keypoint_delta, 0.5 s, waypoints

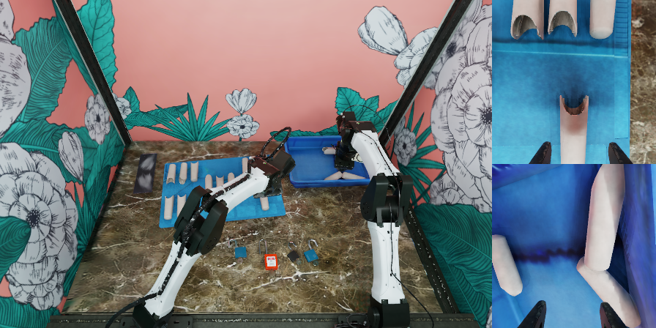R 378 805 665, 17 96 24, -22 27 -94, 44. L 78 826 555, 1 90 43, 99 -7 13, 47. Camera 891, 1 77 64, 100 -1 0

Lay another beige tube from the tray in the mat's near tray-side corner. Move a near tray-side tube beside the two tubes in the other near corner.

R537553496508517462495497452 L511552489485515477475500481
